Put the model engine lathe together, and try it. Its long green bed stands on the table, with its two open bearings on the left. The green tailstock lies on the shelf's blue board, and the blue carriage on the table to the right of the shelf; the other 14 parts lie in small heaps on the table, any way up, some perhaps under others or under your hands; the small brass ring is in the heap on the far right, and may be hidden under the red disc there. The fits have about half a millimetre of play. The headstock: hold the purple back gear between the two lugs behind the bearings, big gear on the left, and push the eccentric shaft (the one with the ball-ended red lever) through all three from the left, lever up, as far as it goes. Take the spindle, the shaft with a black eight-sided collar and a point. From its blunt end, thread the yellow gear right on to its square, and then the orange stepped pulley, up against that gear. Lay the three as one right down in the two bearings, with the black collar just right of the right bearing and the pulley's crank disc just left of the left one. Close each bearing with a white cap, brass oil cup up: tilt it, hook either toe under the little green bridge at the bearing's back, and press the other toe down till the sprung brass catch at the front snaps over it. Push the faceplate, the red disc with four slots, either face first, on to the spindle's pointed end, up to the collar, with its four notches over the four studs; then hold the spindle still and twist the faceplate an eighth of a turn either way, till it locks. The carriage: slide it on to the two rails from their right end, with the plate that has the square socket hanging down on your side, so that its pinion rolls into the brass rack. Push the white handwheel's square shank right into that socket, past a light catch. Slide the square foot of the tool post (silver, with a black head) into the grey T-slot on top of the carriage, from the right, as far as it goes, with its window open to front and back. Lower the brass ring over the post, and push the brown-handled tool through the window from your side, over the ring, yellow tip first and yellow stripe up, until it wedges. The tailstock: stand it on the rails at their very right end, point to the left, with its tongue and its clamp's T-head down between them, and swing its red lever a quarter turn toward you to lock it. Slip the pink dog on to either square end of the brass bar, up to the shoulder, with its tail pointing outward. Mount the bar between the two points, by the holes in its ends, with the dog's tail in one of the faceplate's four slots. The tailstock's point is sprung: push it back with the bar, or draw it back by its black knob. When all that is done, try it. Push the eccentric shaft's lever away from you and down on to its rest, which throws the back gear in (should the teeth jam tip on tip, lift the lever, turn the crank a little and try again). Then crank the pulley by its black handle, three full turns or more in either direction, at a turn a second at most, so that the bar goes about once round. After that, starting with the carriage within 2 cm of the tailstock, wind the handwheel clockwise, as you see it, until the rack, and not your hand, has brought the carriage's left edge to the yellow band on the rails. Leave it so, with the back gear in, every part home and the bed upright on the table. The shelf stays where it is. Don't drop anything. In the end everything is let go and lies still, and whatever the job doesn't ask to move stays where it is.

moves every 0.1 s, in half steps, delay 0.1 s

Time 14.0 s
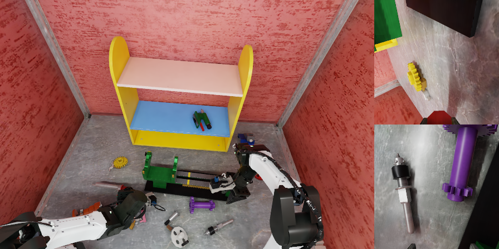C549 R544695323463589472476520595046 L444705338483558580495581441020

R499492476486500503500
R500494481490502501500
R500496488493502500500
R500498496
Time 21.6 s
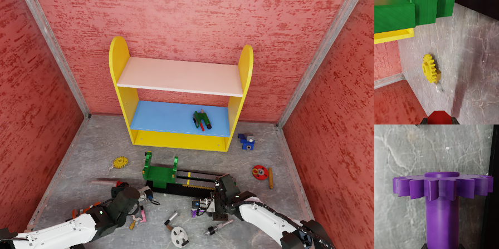C549 R527712319460590518499480598025 L441695340485552584509585449020

R514394523504520493490 L461454506510482466490
R503404535509518497490 L470466507506486468490
R495416544514514497490 L478470508505488470490
R496436536513512499490 L490476508503492476490
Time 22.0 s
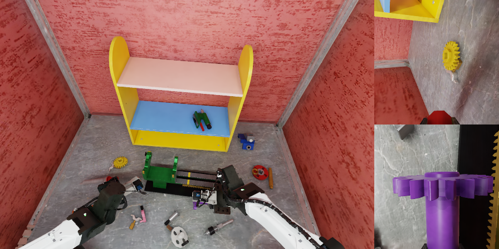C549 R528697324463590524506476597025 L432686341482547586530586459020

R487434546516508501490 L492470512507492474490
R479430555516508501490 L490466515508490472490
R471418572521508501490 L484460518510488466490
R473432561518508502490 L492464516508490472490
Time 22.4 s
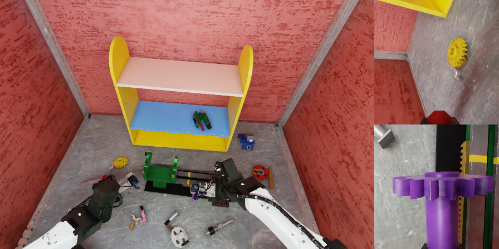C549 R525689331464588531507469595025 L429683342481547586542584464020

R475438558518508502490 L494466517509492470490
R474436559518508502490 L495468518508492469490
R466422571519508503490 L489466521508488465490
R470430562519508503490 L495466518508492469490
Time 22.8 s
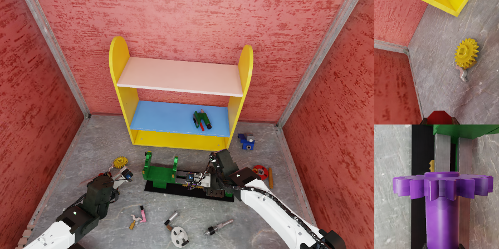C549 R521682338465586537508463593025 L425680343480546586554579470020

R467434559517508504490 L496468521509492468490
R461438558516510501490 L495472523507490467490
R451432569518510502490 L490470527507486464490
R436444566514508500490 L492470531508486462490
